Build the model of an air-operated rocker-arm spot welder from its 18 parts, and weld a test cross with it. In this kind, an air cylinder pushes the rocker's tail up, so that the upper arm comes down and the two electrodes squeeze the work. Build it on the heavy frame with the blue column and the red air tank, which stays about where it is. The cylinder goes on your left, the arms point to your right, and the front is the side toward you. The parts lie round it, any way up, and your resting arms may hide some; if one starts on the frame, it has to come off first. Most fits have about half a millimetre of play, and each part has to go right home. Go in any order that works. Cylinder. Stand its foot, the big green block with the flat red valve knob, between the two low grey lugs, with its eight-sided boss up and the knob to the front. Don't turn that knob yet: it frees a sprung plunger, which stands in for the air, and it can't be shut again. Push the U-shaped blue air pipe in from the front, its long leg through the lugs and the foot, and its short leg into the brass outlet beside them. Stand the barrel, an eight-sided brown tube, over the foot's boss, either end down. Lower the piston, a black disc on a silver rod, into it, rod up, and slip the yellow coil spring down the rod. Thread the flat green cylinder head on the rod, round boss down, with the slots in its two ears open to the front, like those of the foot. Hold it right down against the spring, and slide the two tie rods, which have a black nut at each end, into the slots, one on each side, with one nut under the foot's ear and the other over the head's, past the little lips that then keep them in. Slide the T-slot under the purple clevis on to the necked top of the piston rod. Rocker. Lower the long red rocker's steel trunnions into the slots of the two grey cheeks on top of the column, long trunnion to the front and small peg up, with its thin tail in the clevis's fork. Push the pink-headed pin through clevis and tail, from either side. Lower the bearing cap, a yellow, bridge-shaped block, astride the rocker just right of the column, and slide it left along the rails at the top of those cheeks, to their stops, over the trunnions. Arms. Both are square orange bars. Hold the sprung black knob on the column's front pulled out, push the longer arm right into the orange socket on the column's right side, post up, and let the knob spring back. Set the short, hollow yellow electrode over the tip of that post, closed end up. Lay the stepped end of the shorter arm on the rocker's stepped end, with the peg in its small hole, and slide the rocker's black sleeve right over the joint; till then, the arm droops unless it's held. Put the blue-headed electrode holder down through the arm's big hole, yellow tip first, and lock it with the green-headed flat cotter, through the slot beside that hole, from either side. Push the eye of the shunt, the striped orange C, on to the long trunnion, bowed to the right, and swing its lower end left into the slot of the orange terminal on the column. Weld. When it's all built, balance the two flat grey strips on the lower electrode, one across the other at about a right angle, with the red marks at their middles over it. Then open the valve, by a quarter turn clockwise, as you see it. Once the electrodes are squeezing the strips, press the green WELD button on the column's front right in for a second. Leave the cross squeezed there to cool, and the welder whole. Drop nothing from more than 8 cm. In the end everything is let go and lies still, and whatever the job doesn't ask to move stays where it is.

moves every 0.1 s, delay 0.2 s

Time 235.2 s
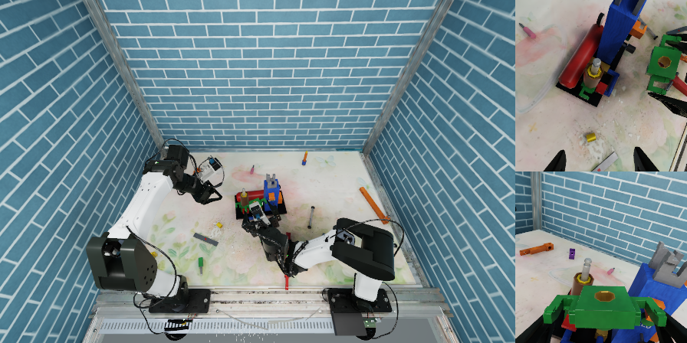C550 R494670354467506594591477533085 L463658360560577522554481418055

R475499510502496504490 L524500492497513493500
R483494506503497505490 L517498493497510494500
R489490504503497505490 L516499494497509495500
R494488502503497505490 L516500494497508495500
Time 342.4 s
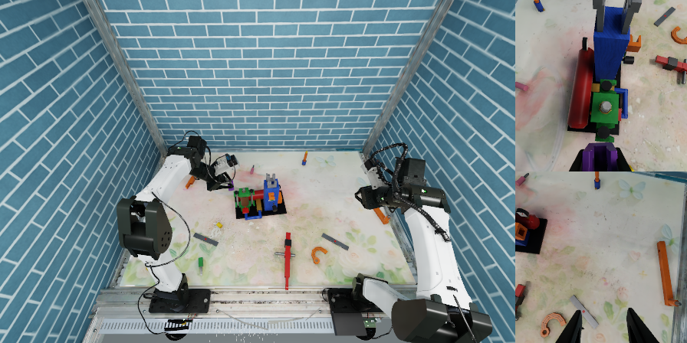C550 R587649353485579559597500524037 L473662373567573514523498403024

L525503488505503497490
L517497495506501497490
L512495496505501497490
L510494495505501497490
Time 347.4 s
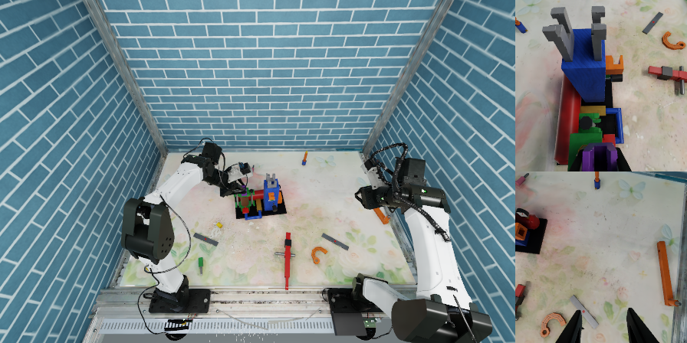C550 R587649353485579559597500524037 L485667371571570510514501401024

L500500503
L499500502
hold
hold
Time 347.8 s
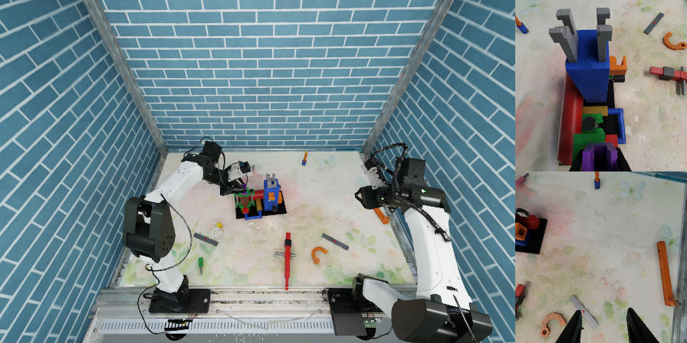C550 R587649353485579559597500524037 L485667372571570510513501401024

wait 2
L501500501
L501499501
L500499502
L500499503
L500500503
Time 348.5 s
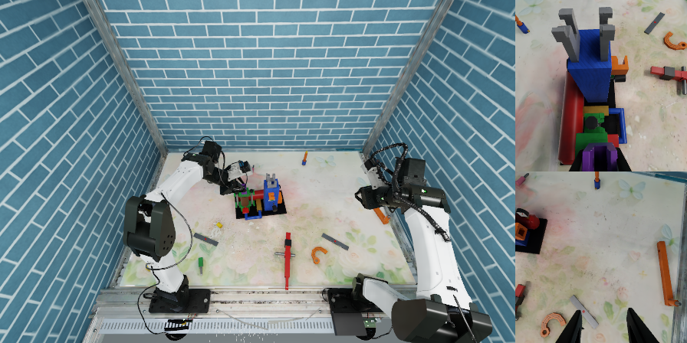C550 R587649353485579559597500524037 L485667372571570510513501401024

L500500504
L500500504
L500499504
L500499503
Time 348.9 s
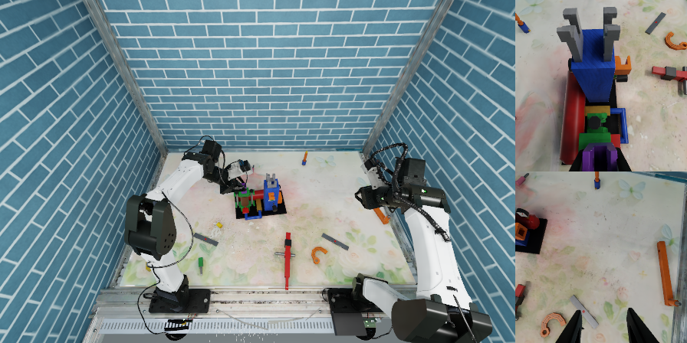C550 R587649353485579559597500524037 L485667373571570510514500401024

L500499503
L500500503
L500500504
L500500504
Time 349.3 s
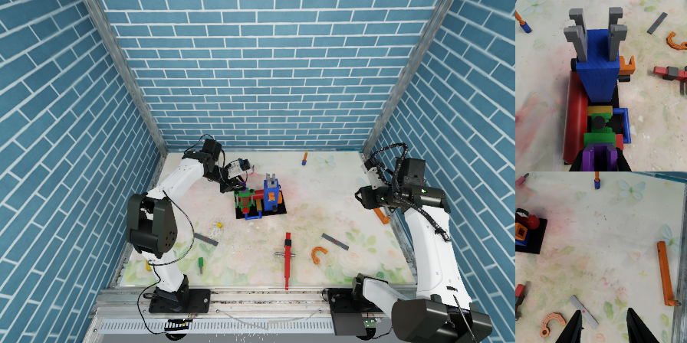C550 R587649353485579559597500524037 L485667375571570510514500401024

L500499504
L500500502
L500500501
hold
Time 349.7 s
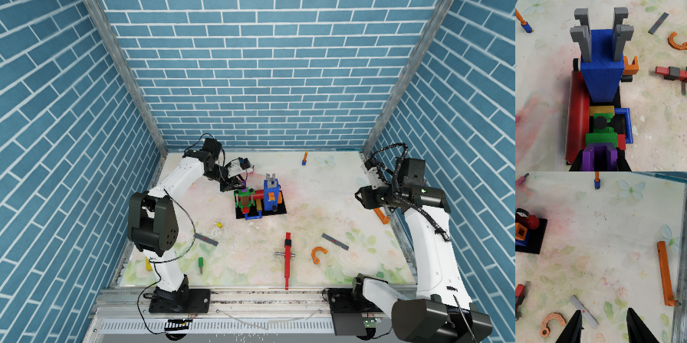C550 R587649353485579559597500524037 L485667376571570510514500401024

hold
L500500501501500499524
L500500501501500499524
L500500501501500500521
hold
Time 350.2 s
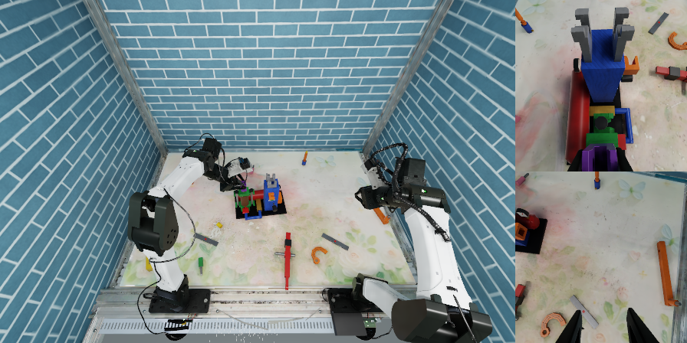C550 R587649353485579559597500524037 L485667376571570510513500401036

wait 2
L498499498
L497497497499500501500
L495495497
L494493497
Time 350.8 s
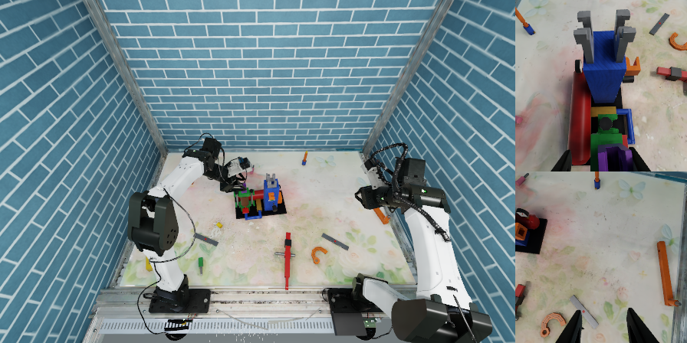C550 R587649353485579559597500524037 L485666376571569510513501401046

L490485497
L486479497
L484475495
L483475493
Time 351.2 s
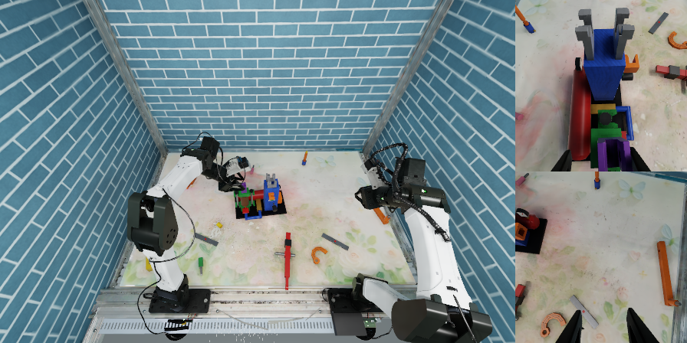C550 R587649353485579559597500524037 L482664376571570511514501401046

L489482491
L495488490
L499493491
L500494492
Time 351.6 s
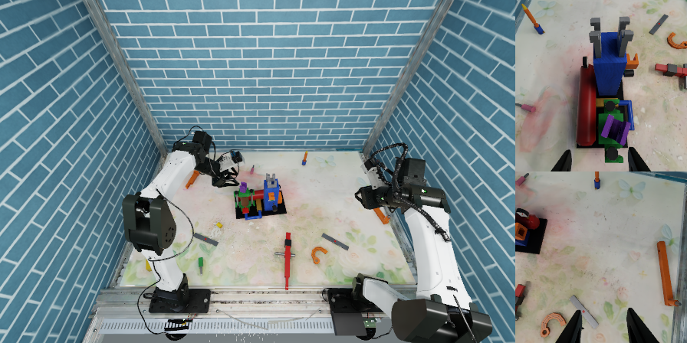C550 R587649353485579559597500524037 L478659377571570512514502401046

L500493494
L501493495
L501493496
L501493497
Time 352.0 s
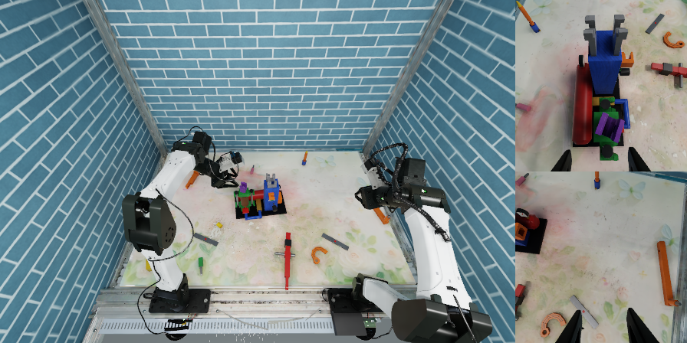C550 R587649353485579559597500524037 L478659376570570510514500401046

L501494498
L500495498
L500496499
L500497500
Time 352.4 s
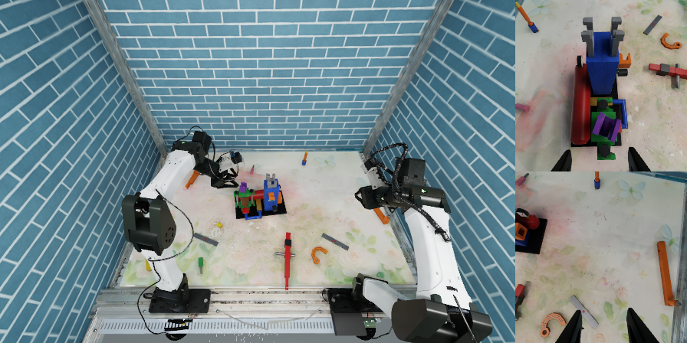C550 R587649353485579559597500524037 L478659375571570509514499401046

hold
hold
hold
hold
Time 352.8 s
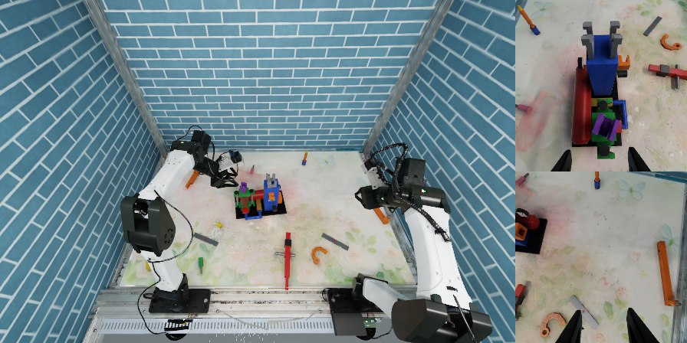C550 R587649353485579559597500524037 L478657375571570510513500401046

L503506499
L506511499499501501500
L508516498
L510520498
L510522498
L509518501
L507514503
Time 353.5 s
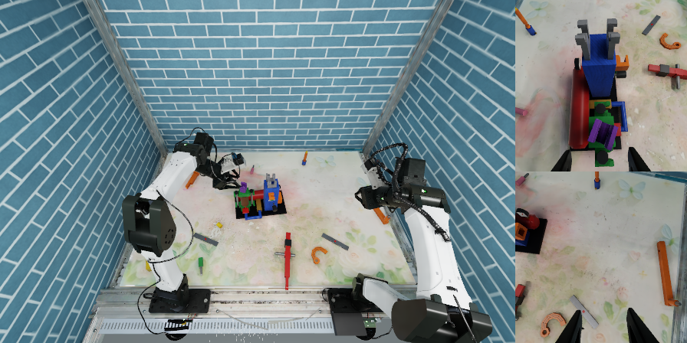C550 R587649353485579559597500524037 L480660374571570508512500401046

L506512503
L506513503499498502500
L505515502499498503500
L505516502499498503500
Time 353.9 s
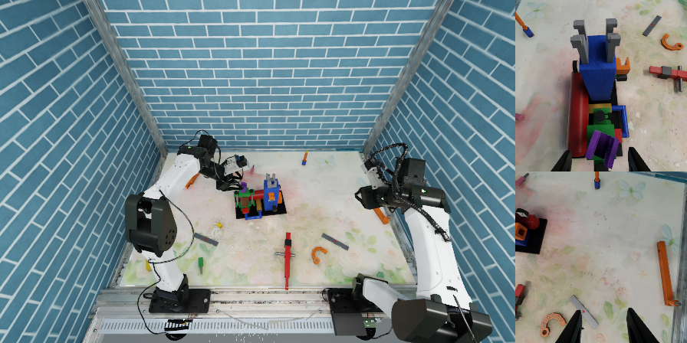C550 R587649353485579559597500524037 L483662374572569509511501401046

L504518502498498503500
L502517502498498503500
L500515503499498503500
L499515502498498504500
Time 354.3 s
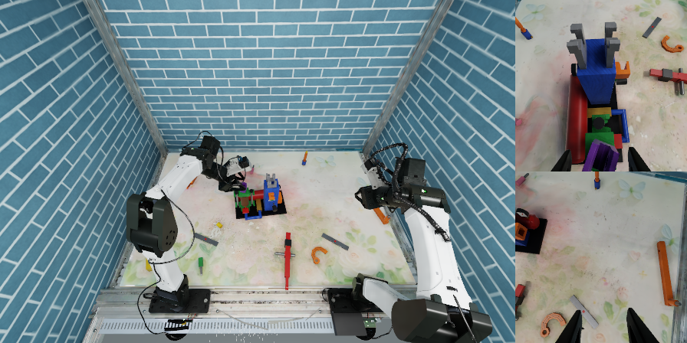C550 R587649353485579559597500524037 L485663374572569509511501401046

L498515502498498504500
L498514502498498504500
L498514502498498504500
L498513501498498503500
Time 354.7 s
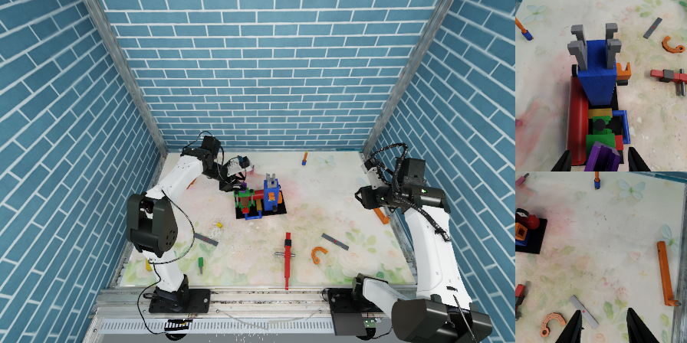C550 R587649353485579559597500524037 L485663374572569509511501401046

L499511501498499502500
L499508501
L500505502
L500504501
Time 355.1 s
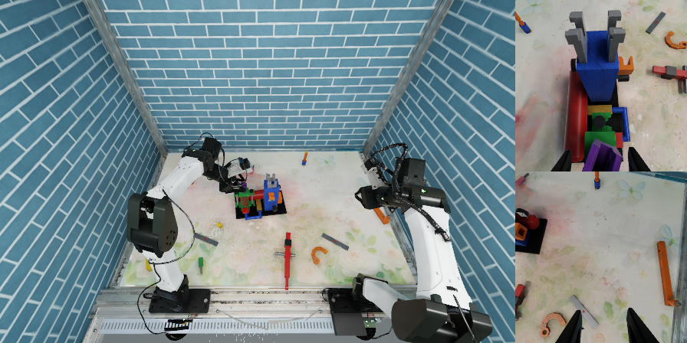C550 R587649353485579559597500524037 L485666374570571509513500401046

L500503500
hold
hold
hold
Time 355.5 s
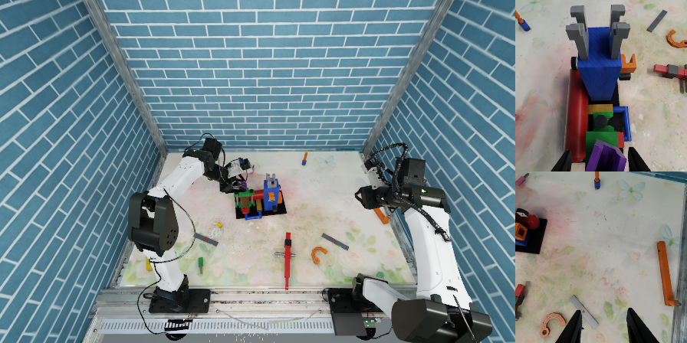C550 R587649353485579559597500524037 L485667375570571509513500401046

L500500500500500500495
L500500500500500500495
L500500500500500500494
L500500500500500500494
L500500500500500500494
L500500500500500500494
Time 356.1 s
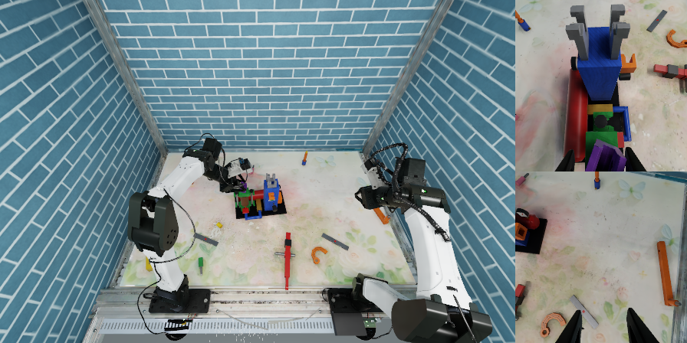C550 R587649353485579559597500524037 L485667375570571509513500401040

L500500500500500500494
L500500500500500500494
L500500500500500500494
L500500500500500500494
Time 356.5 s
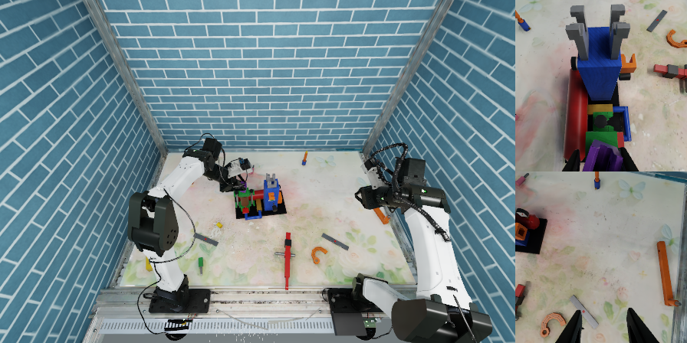C550 R587649353485579559597500524037 L485667375570571509513500401031

L500500500500500500495
L500500500500500500495
L500500500500500500507
hold
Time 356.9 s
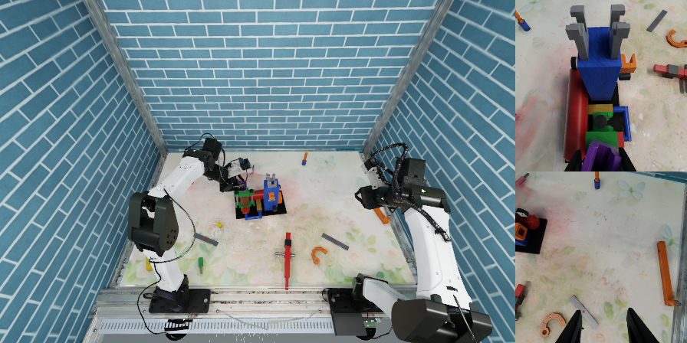C550 R587649353485579559597500524037 L485667375570571509513500401029

hold
hold
L500500500500500500533
L500500500500500500533
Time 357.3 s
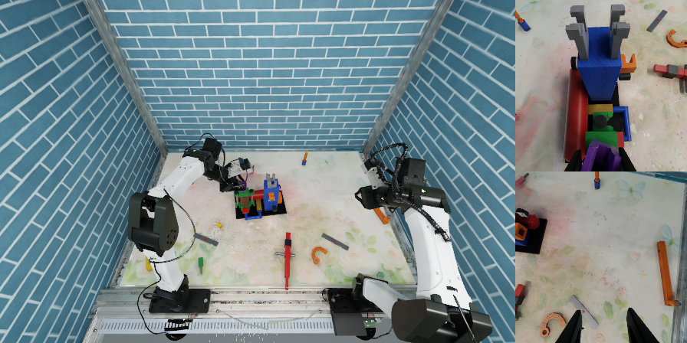C550 R587649353485579559597500524037 L485667375570571509513500401029

L500500500500500500519
hold
hold
hold
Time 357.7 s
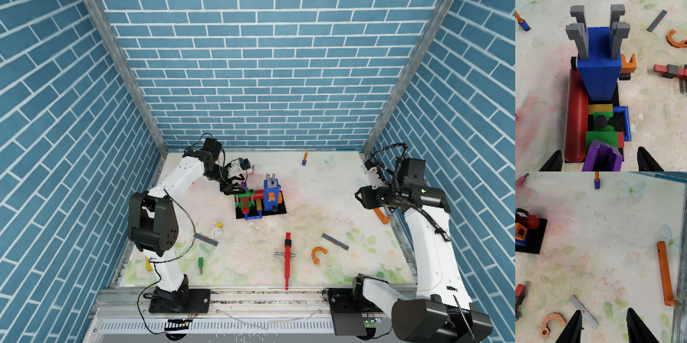C550 R587649353485579559597500524037 L485667375570571509513500401061

L498497500
L497495500
L495493500
L495491500
L492482499
L488474500
L485469500
L484469498
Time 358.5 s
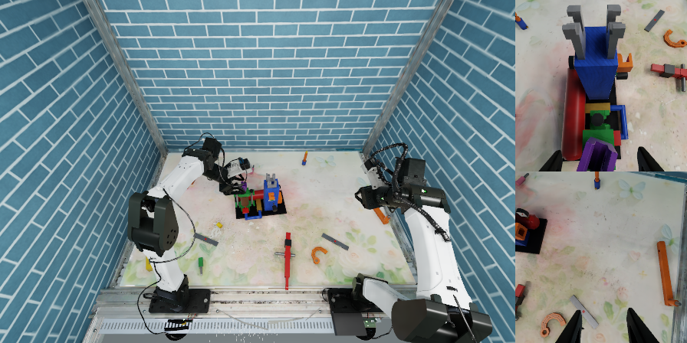C550 R587649353485579559597500524037 L484665374570571508513499401061

L488475495
L491481494
L495487494
L497490496
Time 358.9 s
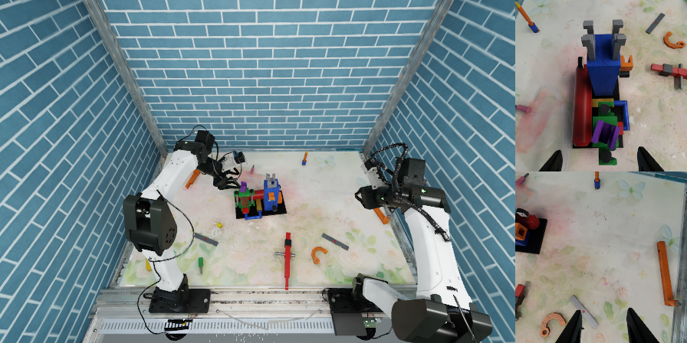C550 R587649353485579559597500524037 L480658375569572510514500401061

L499491498
L499491499
L499491500
L499491500
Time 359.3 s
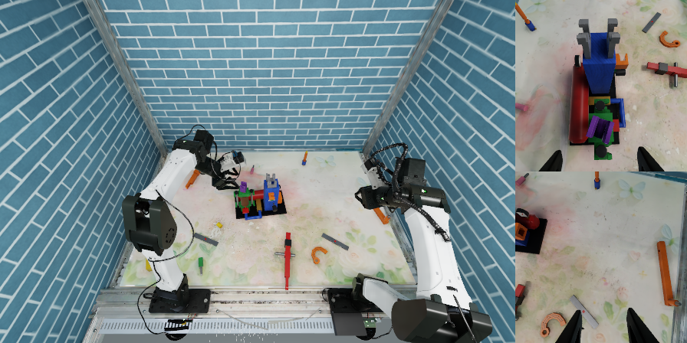C550 R587649353485579559597500524037 L479658374569572508513499401061

L500492500
L501494499
L501497499
L501498499
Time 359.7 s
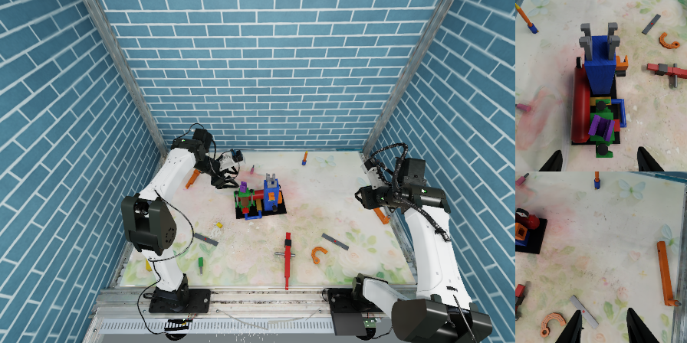C550 R587649353485579559597500524037 L478656374569572509513500401061

hold
hold
hold
L500502501500506500495
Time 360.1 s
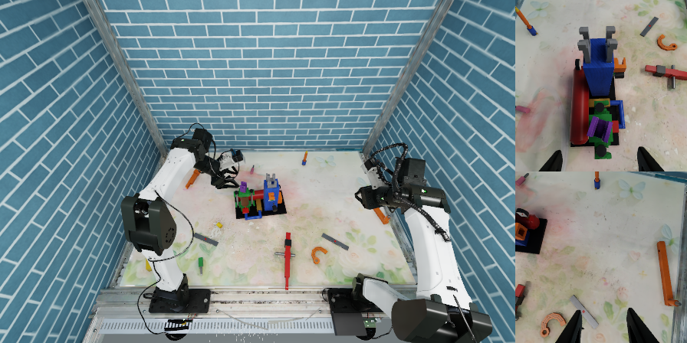C550 R587649353485579559597500524037 L479656374570571508512499401061

L501505502500513500495
L501509503500518500494
L501514499498521501494
L501514494498523501494
L501512491498524501494
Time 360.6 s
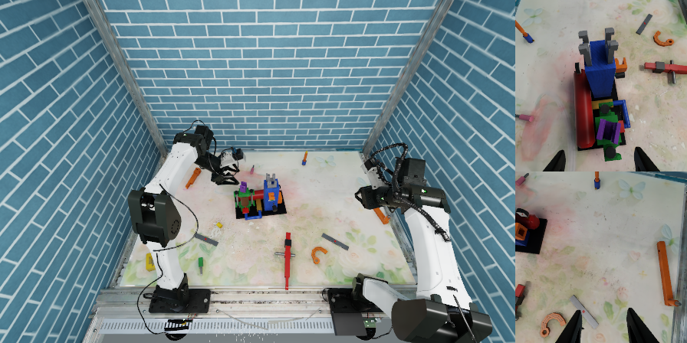C550 R587649353485579559597500524037 L479656377571571502501502400055

L504514487497517501494
L506517484496511500500
L507516484496506500500
L509514487497503500500
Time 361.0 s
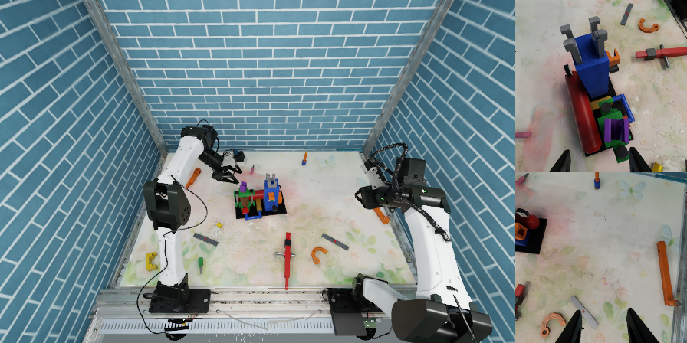C550 R587649353485579559597500524037 L480660379569571490482503402047

L511509491
L510505493
L509501494
L509499493
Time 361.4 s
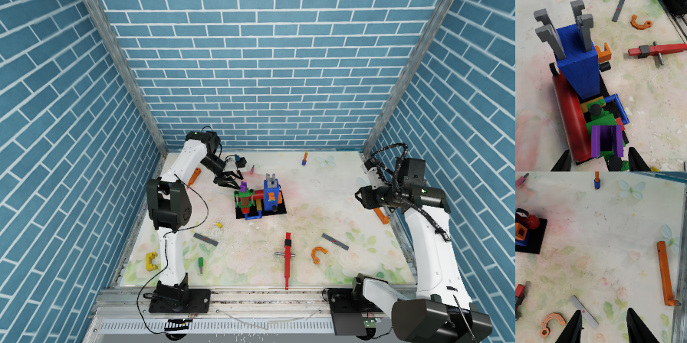C550 R587649353485579559597500524037 L481666376569571485479500402046

L508498492
L508497492
L507495492
L506494492
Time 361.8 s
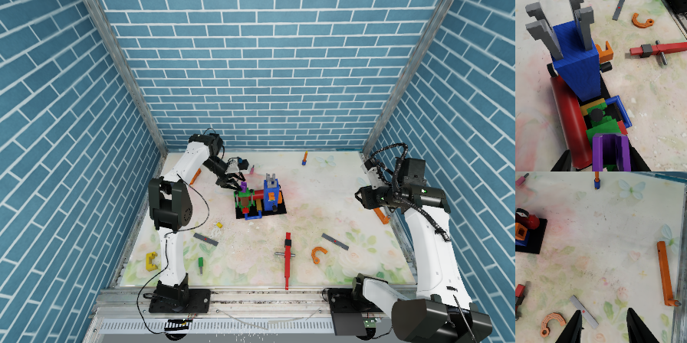C550 R587649353485579559597500524037 L483668376569571485479500402046

L505493492
L504492492
L503492491
L503492491
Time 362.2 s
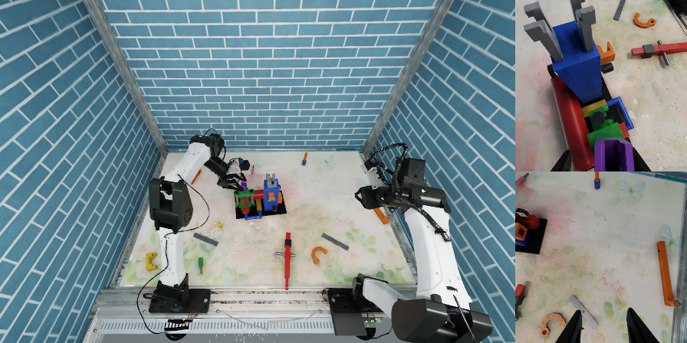C550 R587649353485579559597500524037 L484669377569571485479500402046

L503493493
L502496496
L500500498
L499503499
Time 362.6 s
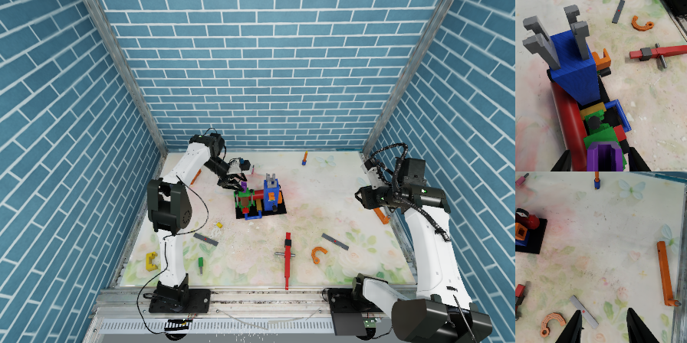C550 R587649353485579559597500524037 L485666375569571486479501402046

L499502499
hold
hold
hold
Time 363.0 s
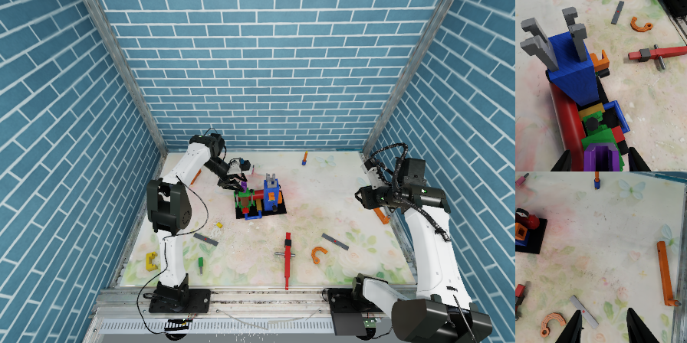C550 R587649353485579559597500524037 L485667374569571485479501402046

hold
L500500501500500500495
L500500501500500500495
L500500500500500500492
L500500500500500500492
L500500501500500500492
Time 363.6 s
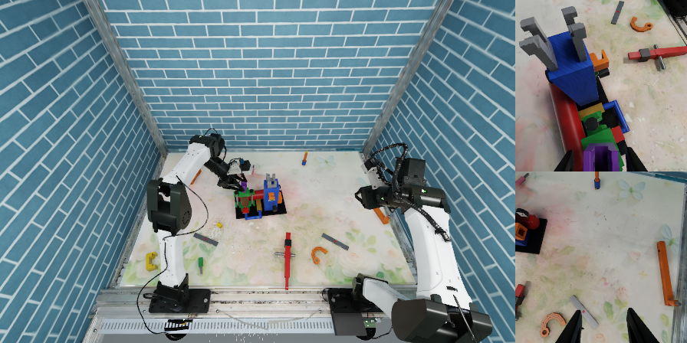C550 R587649353485579559597500524037 L485667374569571485479500402041

L500500501500500500492
L500500500500500500492
L500500500500500500492
L500500500500500500492
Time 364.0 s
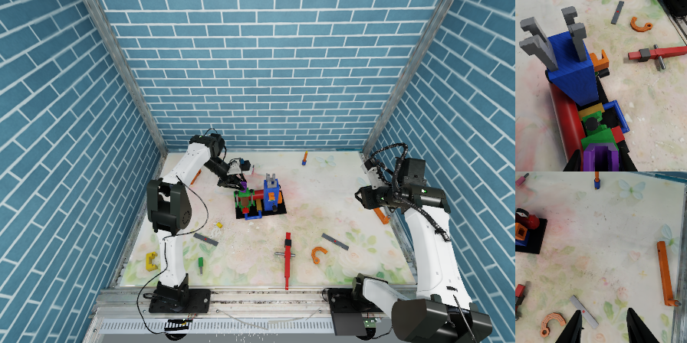C550 R587649353485579559597500524037 L485667374569571485479500402029

L500500501500500500492
L500500501500500500492
L500500501500500500495
L500500501500500500495
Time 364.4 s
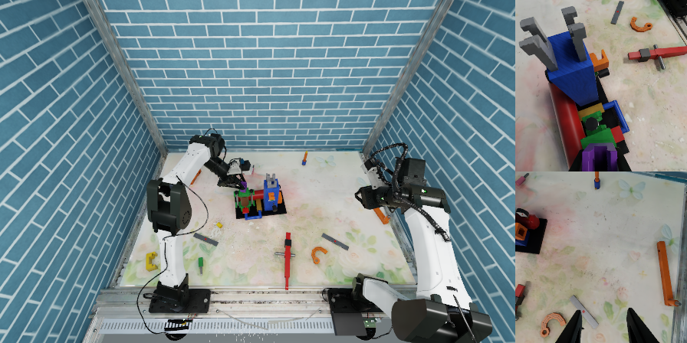C550 R587649353485579559597500524037 L485667374569571485479500402024

L500500501500500500506
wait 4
L500500500500496500500
L500500500500492500500
L500500500500488500500
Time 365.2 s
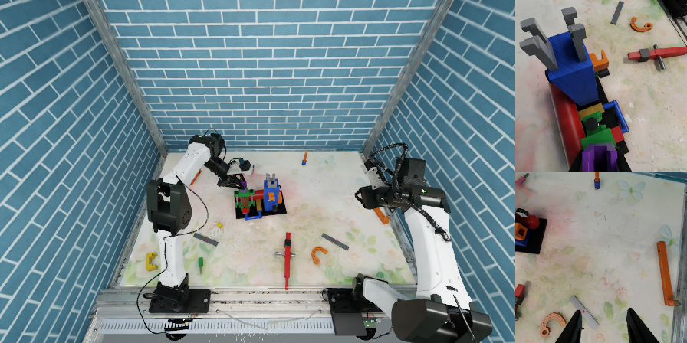C550 R587649353485579559597500524037 L485667374569571485479500402024

L499500501501486500500
L500500503502486501500
L500500505502485501500
L500500506502485501500
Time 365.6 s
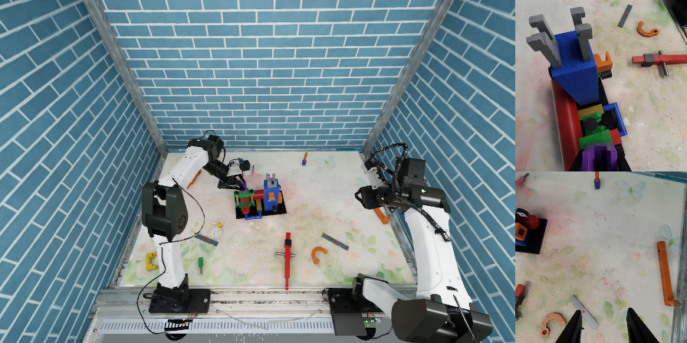C550 R587649353485579559597500524037 L485667373571570491489498401024

L500500506503485502500
L500500506503485502500
L500500507504485502500
L499500507504488502500
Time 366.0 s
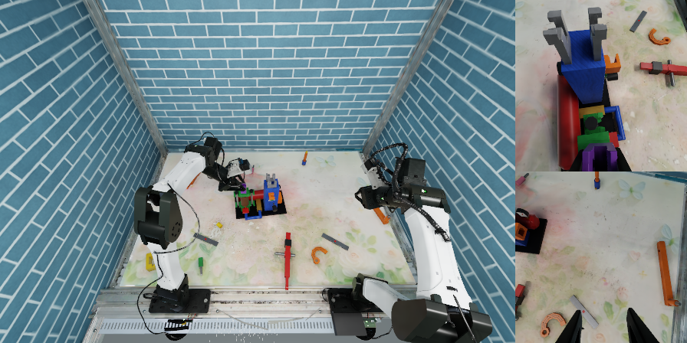C550 R587649353485579559597500524037 L485667373572569500504496400024

L499500507504492502500
L499500507504495503500
L499500506504497503500
L499500505505498502500
